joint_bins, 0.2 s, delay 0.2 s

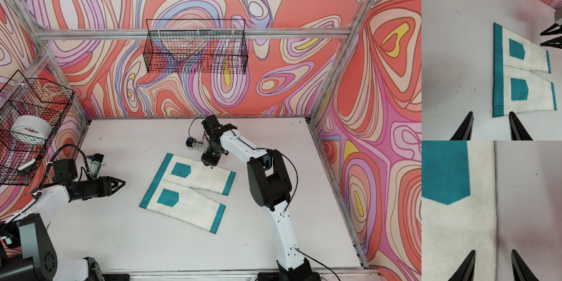R joints 27 133 111 -50 -8 -42, 458 -46 51, 21 27 -94, 93 -35 11, 39. L joints 18 80 42 -26 45 12, 314 283 109, 52 -57 -64, -25 -81 53, 40. Camera -123 -55 887, 63 0 -77, -1 -100 0

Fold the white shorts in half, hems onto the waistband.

128 130 125 133 128 128 110 128 128 128 128 128 128 111
